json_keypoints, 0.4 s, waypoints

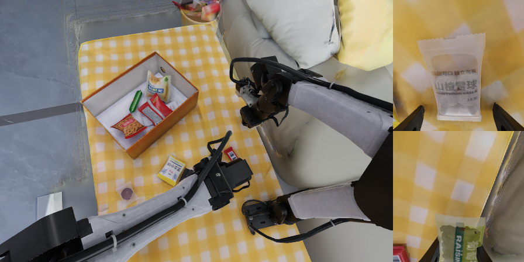R 296 -296 47, 10 -3 -99, 30 -95 6, 38. L 110 -84 14, 4 -1 -100, -57 -82 -1, 81. Camera 90 -17 612, 32 -15 -93, -19 -98 9
{"right": {"points": [284.7, -291.6, 165.9, 287.6, -268.3, 44.8, 304.9, -323.1, 48.4]}, "left": {"points": [105.0, -82.7, 134.3, 80.9, -125.6, 13.8, 138.2, -42.8, 14.9]}}

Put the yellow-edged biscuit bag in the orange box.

{"right": {"points": [286.5, -290.3, 179.2, 294.4, -268.5, 58.4, 310.5, -319.3, 62.1]}, "left": {"points": [104.4, -82.7, 133.9, 80.3, -126.1, 13.5, 137.6, -42.9, 14.4]}}
